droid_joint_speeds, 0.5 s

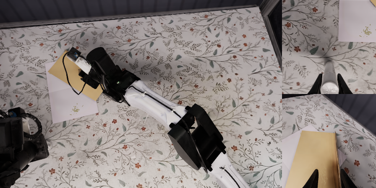R joints 41 151 123 -4 -4 -15, 520 166 55, 58 61 -54, 78 -60 16, 38. L joints -4 67 40 -39 -5 -12, 262 302 86, 40 6 -91, 17 -99 1, 25. Camera 143 6 765, 34 -4 -94, -10 -100 1

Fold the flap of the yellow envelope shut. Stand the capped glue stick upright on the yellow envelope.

[0.02, 0.14, 0.23, -0.23, -0.05, 0.14, 0.42, 0.00, 0.01, 0.01, 0.00, 0.00, 0.00, 0.88]
